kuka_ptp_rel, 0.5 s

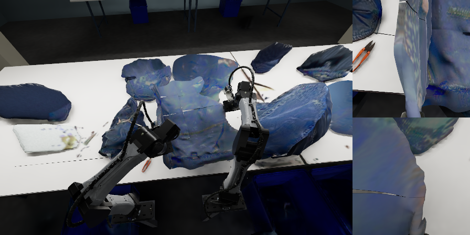R joints -19 112 105 -53 -18 -21, 478 -336 181, 54 14 -83, 15 -99 -7, 9. L joints -50 77 87 -81 -15 -57, 206 55 246, 40 -6 -92, 15 -98 12, 9. Camera -123 9 882, 62 -4 -78, -9 -100 -2

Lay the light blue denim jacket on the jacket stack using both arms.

R: PTP_REL {A1 -10.35, A2 2.13, A3 19.84, A4 -9.29, A5 -5.70, A6 -0.16}
R: GRIP(0.0)
L: PTP_REL {A1 -2.32, A2 7.61, A3 19.61, A4 1.85, A5 -5.98, A6 8.87}
L: GRIP(0.0)
